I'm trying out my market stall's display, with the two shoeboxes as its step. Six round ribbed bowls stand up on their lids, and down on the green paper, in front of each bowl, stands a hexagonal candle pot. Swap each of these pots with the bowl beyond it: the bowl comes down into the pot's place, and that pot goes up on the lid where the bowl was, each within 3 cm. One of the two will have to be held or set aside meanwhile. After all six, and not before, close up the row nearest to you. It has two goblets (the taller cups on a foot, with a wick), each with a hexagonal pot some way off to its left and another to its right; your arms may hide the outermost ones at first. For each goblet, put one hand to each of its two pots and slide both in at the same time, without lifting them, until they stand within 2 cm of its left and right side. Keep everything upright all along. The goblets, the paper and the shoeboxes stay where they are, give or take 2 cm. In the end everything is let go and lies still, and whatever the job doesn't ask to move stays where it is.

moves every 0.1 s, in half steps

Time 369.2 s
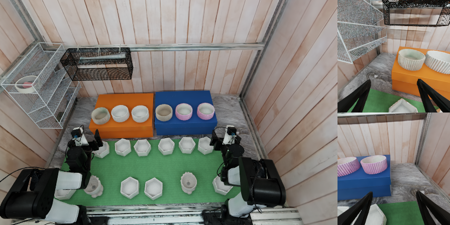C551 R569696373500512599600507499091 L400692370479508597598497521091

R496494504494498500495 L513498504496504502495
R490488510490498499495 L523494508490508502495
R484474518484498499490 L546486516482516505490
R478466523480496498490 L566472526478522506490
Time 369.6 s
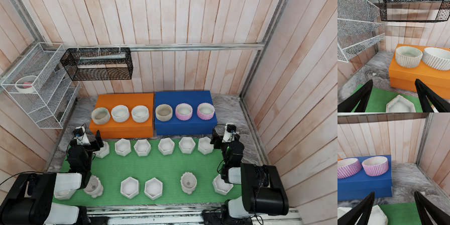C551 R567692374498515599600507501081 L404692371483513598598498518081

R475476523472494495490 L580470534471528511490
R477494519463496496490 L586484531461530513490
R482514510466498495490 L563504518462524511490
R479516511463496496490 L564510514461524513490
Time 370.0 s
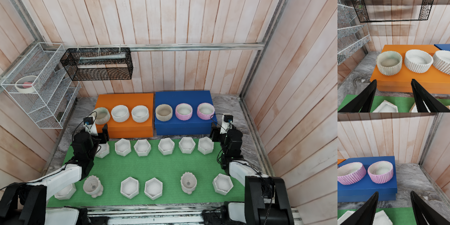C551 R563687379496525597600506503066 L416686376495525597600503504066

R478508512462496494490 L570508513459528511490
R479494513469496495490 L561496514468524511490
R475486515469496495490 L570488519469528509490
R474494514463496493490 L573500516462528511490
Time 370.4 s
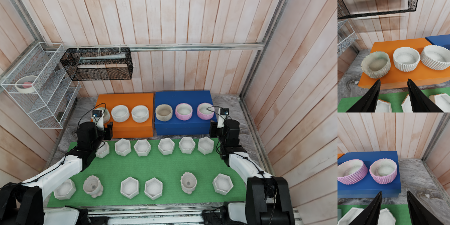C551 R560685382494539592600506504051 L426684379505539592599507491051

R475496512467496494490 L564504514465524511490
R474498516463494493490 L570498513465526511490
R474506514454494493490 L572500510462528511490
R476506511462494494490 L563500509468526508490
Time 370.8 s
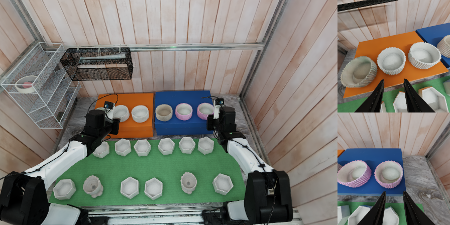C551 R555681388492552585600505507036 L437682383514553584597508478036

R472500509460494493493 L568500509466528510492
R469506507454494493500 L572506508462530511500
R473506508460494493500 L562506506469526509500
R472508507459494494500 L569506505466528510500
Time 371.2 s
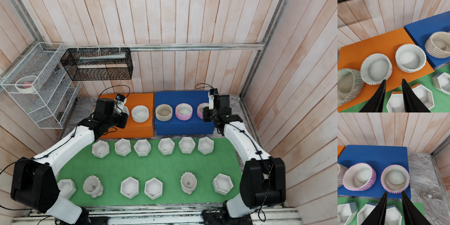C551 R551678392491565575600504509031 L447681386522565573593508465030

R472516501454494493500 L568510501464528510500
R473514502462494494500 L561504505469526509500
R474516498464494494500 L559508498471526508500
R480520489464494494500 L548510490471524508500
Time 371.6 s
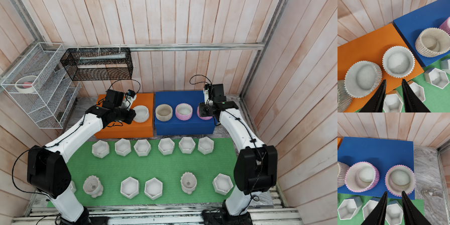C551 R547678396490576564599503512031 L456681389527575560588506454030

R480512498467496494500 L547506497472522507500
R481512496472496495500 L541506494476520505500
R487512488476496497500 L528508488482514505500
R490512485479496496500 L522508485483512503500
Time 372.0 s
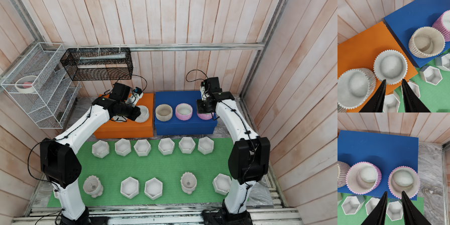C551 R545679398490583555599503513031 L461681390529581551585503447030

R488510489481496496500 L522504488486512503500
R486506495483496498500 L525500496487512502500
R484508496483496498500 L525502496487512502500
R486508495483496498500 L527504495487512502500
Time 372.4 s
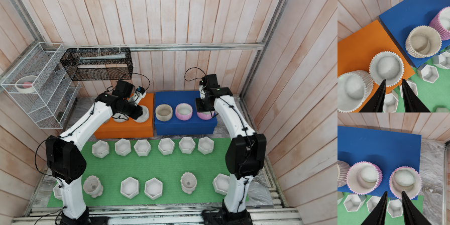C551 R544679399491586550599503513031 L464681391530583546583501444030

R487508493483496498500 L525504494487512502500
R488506492486496498500 L521502492490510502500
R491506489489498498500 L514502491493508502500
R493506488490498499500 L510502490493506502500
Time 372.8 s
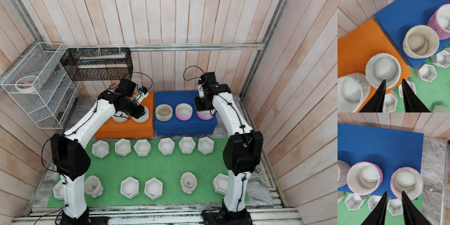C551 R543679399491588547599503514031 L466681391530585543582500442030

R493506488493498499500 L507500493494506500500
R493504493494498500500 L510498495497506500500
R493504493 L510500495497506500500
R494504495 L507500496
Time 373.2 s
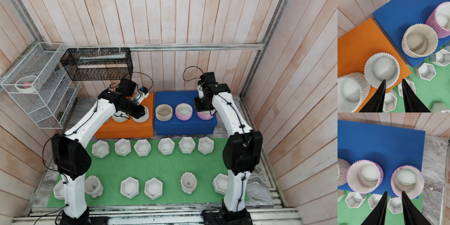C551 R542680398491589545599503514031 L466681391530586541581500441030

R496504496 L506500497
hold
hold
hold
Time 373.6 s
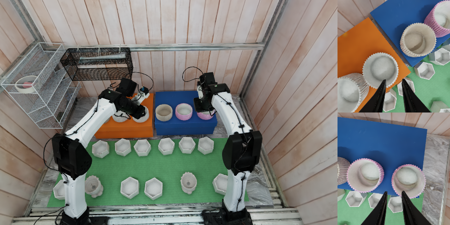C551 R542680398491589544599503515031 L467681390531586540580499440030

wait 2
R497506509 L507508504
R495516514 L513516507
R491532524 L522532515
R490542531 L525542523
R493544534 L521546528
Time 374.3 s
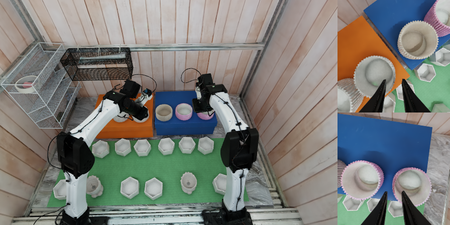C551 R541685401491590543599503515031 L470686391531587538579499438030

R495544531 L516544529503496497500
R497538524 L511536524503494497500
R499534518 L506532520503494497500
R500526511 L503524511
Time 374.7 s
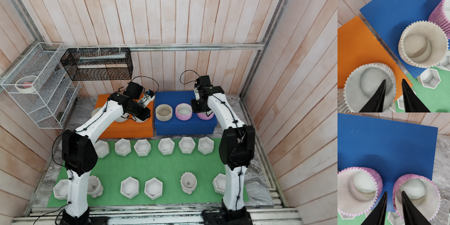C551 R540689404491589544599503515031 L472690394532586540579499438030

R500518506 L500518508
R500514503500500500495 L500514506500494500495
R501514501500500500495 L499514504500496500495
R503514500500500500490 L497516503499496501490
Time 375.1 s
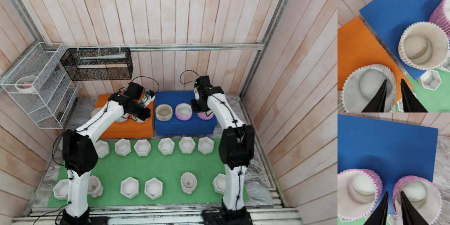C551 R540690405491589545599503515025 L473691395532586540579499438024

R501514499499500499490 L497514503500494500490
R501510499499500499490 L496514502499494501490
R501502501500500500491 L496510502499496501491
R501502501500500500492 L497500503500498500493
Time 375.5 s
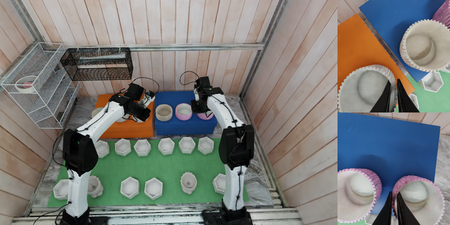C551 R540691405491589544599502515010 L473692395532586540580499440010

R500502500500500500494 L497502500500500500495
R500502500500500500495 L497500500500500500495
R500502500500500500495 L499500499500500500495
R500502500500500500495 L497500500500500500505
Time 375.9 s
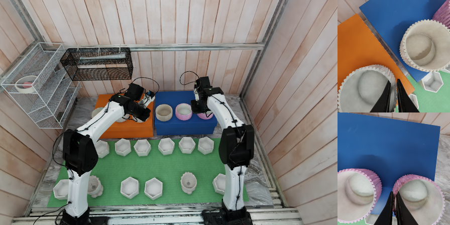C551 R540691405491589544599502515008 L473692395532586540580499440010

R501494496500500500505 L498492496
R501486493 L498486493
R501474487 L500472486
R501460482 L498460482
R502450477 L499450477
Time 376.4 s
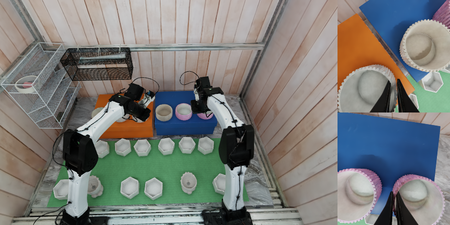C551 R540691405491589544599502515008 L473692395531586540580499440010

R501440473 L498438473
R501440476 L499440477
R499442483 L500440486
R500442492509500503500 L500442492508500497500
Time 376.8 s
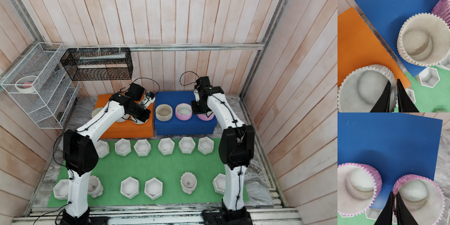C551 R541691402492591540599502515008 L472692392530588537580498440010

R498442493510500501500 L500442494508500497500
R498442493510500501500 L500442497510500495500
R498446496510500501500 L501442496510500495500
R499456501510500501500 L501446499510500495500
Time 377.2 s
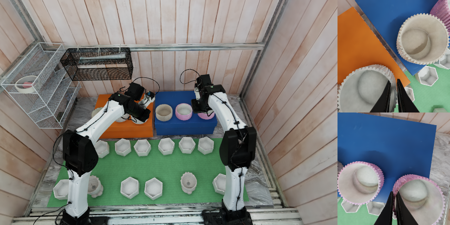C551 R540686401491590542599503515008 L472691391530588536580498440010

R500478503506502503500 L501450501510500495500
L503464503508500497500
R500512503 L500486503
R500512503 L501506501
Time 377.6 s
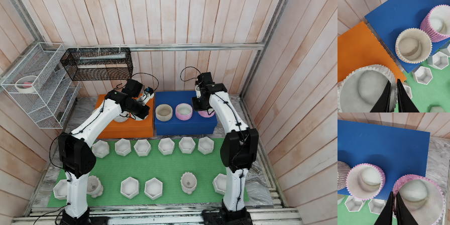C551 R540682401491589545599503515008 L473683391532586541580499440010

R501512501 L500512503
R501512501 L500512503
R501512501 L500512503
R501512501 L500512503
R501512501 L501512501
R501512501 L501512501
R501512501 L501512501
R501512501 L501512501
R501510501 L501512501
R500506503 L501512501
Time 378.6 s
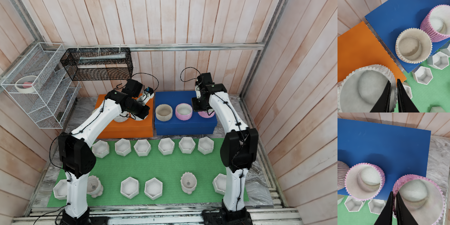C551 R540683401491589544599503515008 L473683391532586541580499440010

R500504503 L501512501
L500512500
L500510500
L500510500
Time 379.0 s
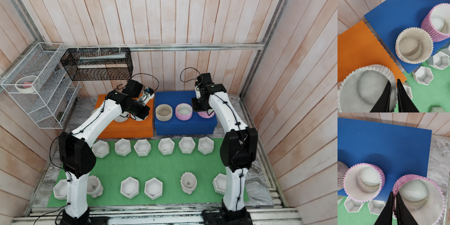C551 R540684401491589544599503515008 L473684391532586541580499440010

L499504501
hold
hold
hold
R504488496501496499500 L497498489
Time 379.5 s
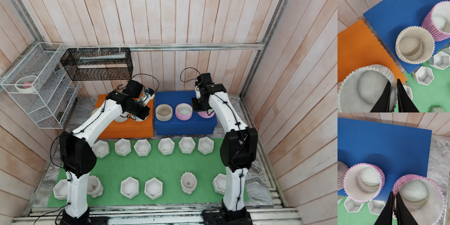C551 R540684401491589544599503515008 L473685391531586540580499440010

R508476488 L496498477
R523474467500486500500 L490498455500498500500
R535474445500478500500 L488476437506496497500
R550476423501472499500 L486448427511494494500
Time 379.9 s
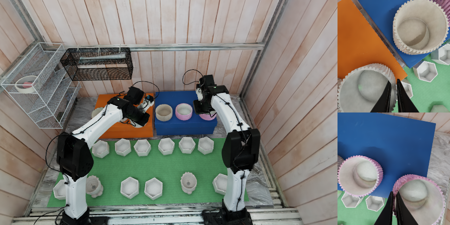C551 R543686397489591540598503519008 L471692384528589536580498441010

R554468419506470500500 L486444421511494494500
R546464428511466502500 L489450432512492493500
R540470431511464502500 L485462434511492494500
R540478431511462502500 L484470433510490495500
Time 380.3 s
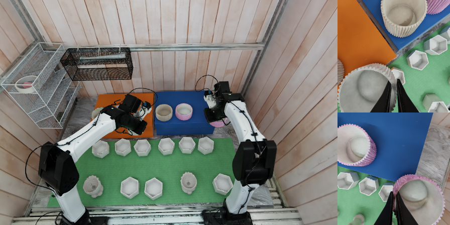C551 R553685384484591538595504530008 L469689371528588537582498442010

R540484428510460501500 L482472428510490495500
R522480450509468503500 L487468452510492495500
R522480450510468504500 L489478456510492495500
R525486441509464503500 L487492458510492495500
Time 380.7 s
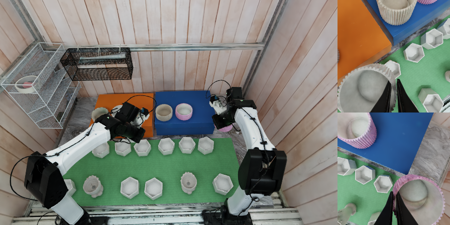C551 R559685378480591538591503540008 L468689363528588539583498444010

R534492422506462503500 L481510441508492497500
R534496425506466503500 L484516435507492496500
R522502433506466503500 L487518441510492495500
R510508443504468504500 L489516451511490494500
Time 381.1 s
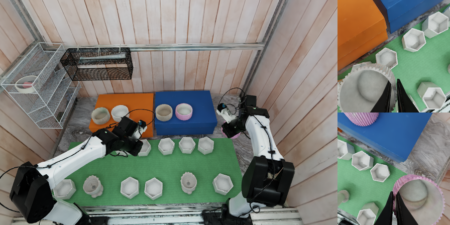C551 R568688367476590535585503552008 L465697349526589539584499446010

R500526456503474506500 L487524452511490494500
R495540468503480506500 L487526452511490494500
R492546476506484505500 L489524456511490494500
R493552488509486505500 L493524472511492494500
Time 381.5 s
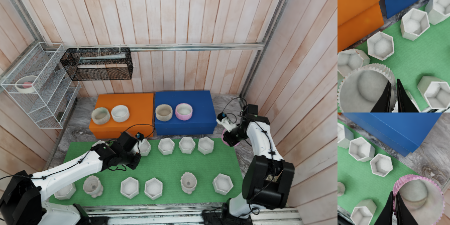C551 R569698361472591530581506558008 L463706339525589539585500447010

R496554496511488505500 L497528486511492494500
R496560499513490504500 L496532493511492494500
R496564502511492502500 L499536499508494494500
R497570503510492504500 L500538506510494493500
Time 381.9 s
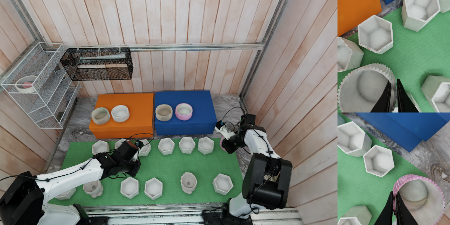C551 R569710359472591531580505560008 L462714335524588540586499449010

R499560507509494505500 L505532513511496494500
R497550509509494505500 L505532513510496495500
R496532510509494505500 L505522513508498497500
R492522509509494505500 L505516513507498496500
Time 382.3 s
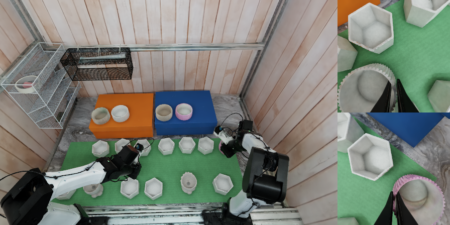C551 R570719360472590532579503561008 L462721336525587542586499450010

R493516504506494505500 L503508511506498497500
R492514500503496506500 L502508510
R491508497503496506500 L499504507
R491504495502496507500 L497504503
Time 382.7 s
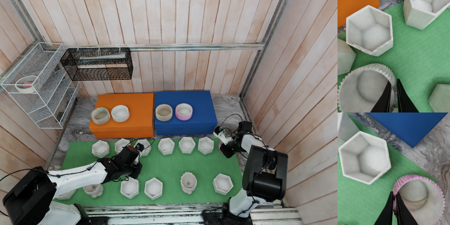C551 R570721361472590534579502561008 L463721337527586544586499450010

R490500493500496506500 L496506502
R490500490499496507500 L496506499
R490500490499496507522 L494506500501498501521
R488502489499496507522 L496506499501498501521
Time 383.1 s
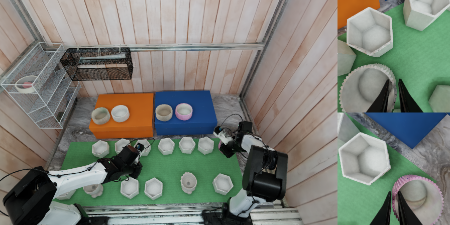C551 R570721361471589535579501561022 L463721337527585545587499450023

R488502489497496506514 L494506497500498503513
R491502489496498504500 L494504497
R495500490 L494504497
R497502492 L496502496
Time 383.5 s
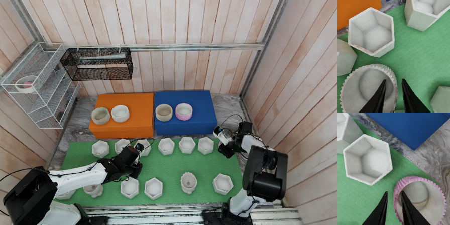C551 R569721361470589535578502562029 L463722338526585545587499451029

R502490489 L493492490
R508478486 L491480483
R514454480 L485456475
R518430478 L483434468
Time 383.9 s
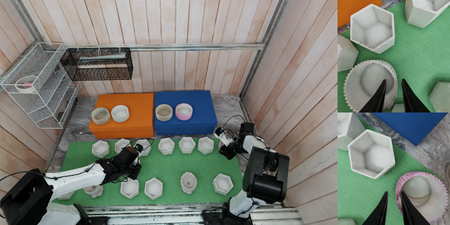C551 R570719358469589532578505562029 L461719335525586544587500451029

R501428484504496498500 L490434485
R484436491504494498500 L500444503
R450462497500488500500 L517462538499496501500
R425476504500486500500 L530474558499494501500
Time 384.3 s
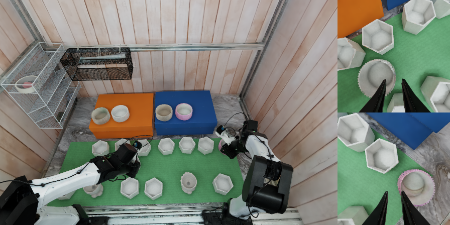C551 R569711356468589533577504563029 L462712335526585545587500451029

R414482513501486499500 L533484573499494501500
R428482515503492497500 L531486570
R447484516503496497500 L526482563503496497500
R461488515 L524480553
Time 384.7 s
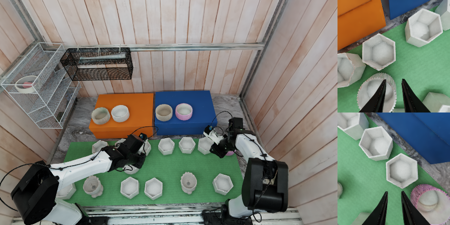C551 R554711356463589527569507572029 L467713346522587544589500454029

R474488516505502494500 L521480542
R479488519505502494500 L520482538503500497500
R485488519505502494500 L518482533
R485488519505502494500 L517482532
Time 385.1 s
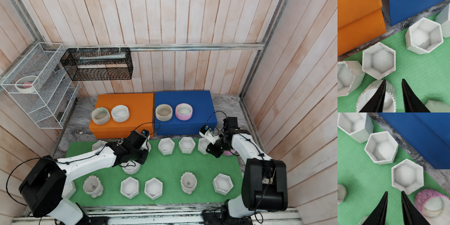C551 R550711356462589526568508573029 L469713350522587545589500455029

R485488519505502494500 L515484528503500497500
R486488520507502493500 L514484526
R487488523508502494500 L514486526
R488488522508502494500 L511486527
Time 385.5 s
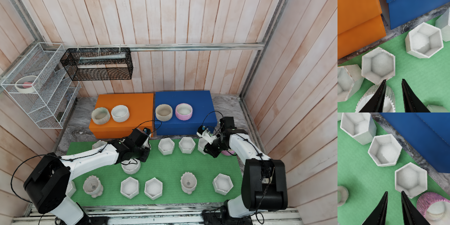C551 R547711356462589525567508574029 L470713352522587545590500456029

R494488521507502496500 L509484522
R498488520505504494500 L506484517
R501488520505504494500 L506484514
R501488520505504494500 L506484514
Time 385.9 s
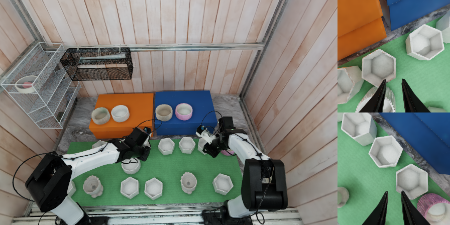C551 R546711356462589526567507574029 L471713353522587545590500456029

R501488520507502496500 L506484514
R502488518507502496500 L506484514
R501490517507502496500 L506488508
R502494513 L504496501
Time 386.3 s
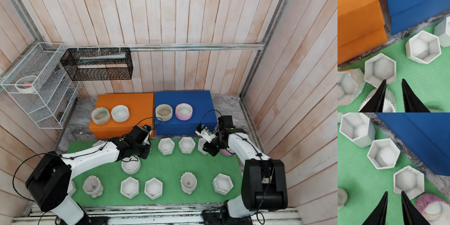C551 R546710358464589528568505573029 L471711356522585547590500456029

R502496507
R502498504
hold
hold
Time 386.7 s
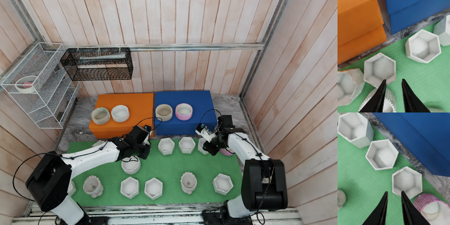C551 R547709358465589529568503573029 L471711355523586546590500455029

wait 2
R496510502 L503508506
R492518503 L507518510
R483536506 L515532519
R480556506494498500500 L519540529501502499500
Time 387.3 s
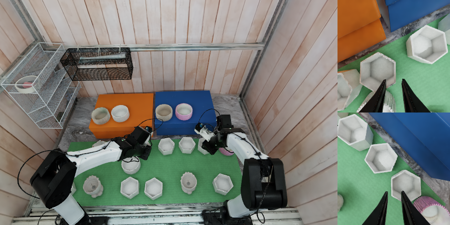C551 R545710361464588531568502574029 L472715356521587544589501455029

R480564503493500499500 L521536533504502496500
R486562503 L520528535505502494500
R490548502 L518516531507500493500
R493540502 L516514524505500494500
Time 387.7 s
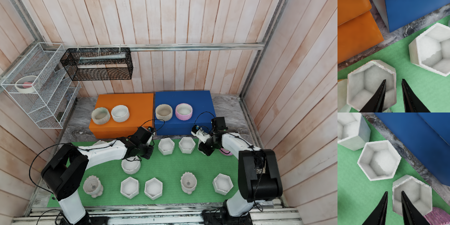C551 R542717362464589529567503574029 L474721360522587544589501455029

R496530499 L512506517505500494500
R498524493 L509502511
R500520489496500502495 L506498505503500497495
R501520484494500500495 L503500506503500497495
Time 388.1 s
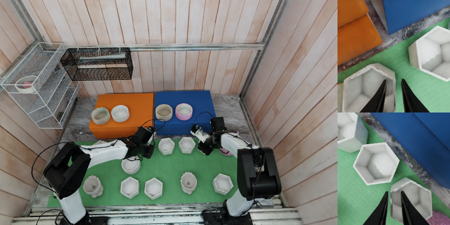C551 R542718364464588531568502574026 L475722361523587544589500455027

R501520484494500500490 L503500506503500497490
R501520482494500500490 L503500506503500497490
R501518484494500500490 L503500503501500499490
R500510492494500500492 L500502500500500500491
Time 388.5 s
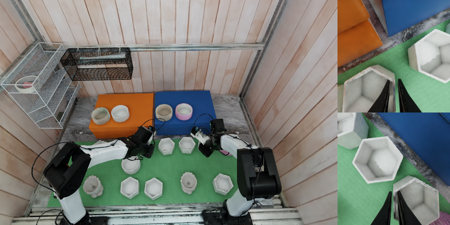C551 R542720362465589529568503574012 L475722361524586545589499455012

R500504500497500500493 L499502499500500500493
R500500500500500500495 L499502499500500500495
R499496501500500500495 L498504496499500501495
R500496500 L498504496
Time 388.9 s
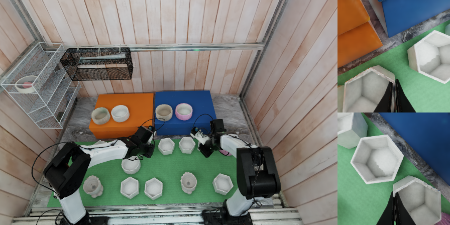C551 R542721362465589529568503574004 L475721362524586546589499455004

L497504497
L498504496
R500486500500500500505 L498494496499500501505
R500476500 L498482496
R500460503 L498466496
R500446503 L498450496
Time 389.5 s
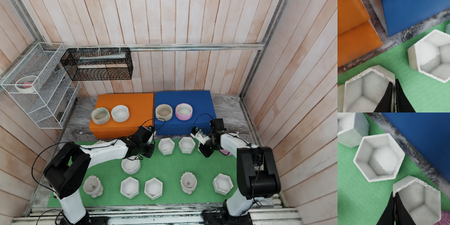C551 R542720361465590525568506573004 L475721361523587544589500455004

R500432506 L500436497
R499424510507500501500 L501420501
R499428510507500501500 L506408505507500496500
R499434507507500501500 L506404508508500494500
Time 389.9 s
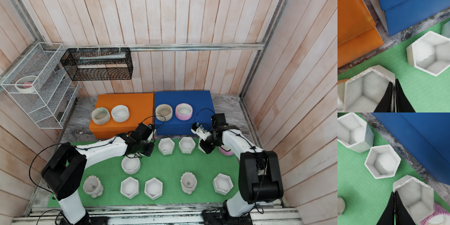C551 R542711362465590527568505573002 L475716361521588542589500455004

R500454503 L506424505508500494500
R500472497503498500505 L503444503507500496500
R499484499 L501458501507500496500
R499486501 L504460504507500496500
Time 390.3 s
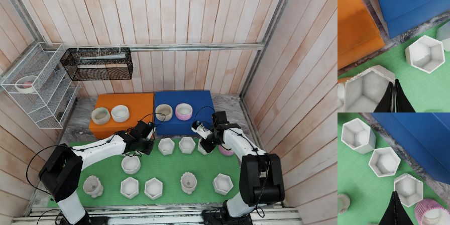C551 R542708361465590526568506573000 L475713360521588542589500455004

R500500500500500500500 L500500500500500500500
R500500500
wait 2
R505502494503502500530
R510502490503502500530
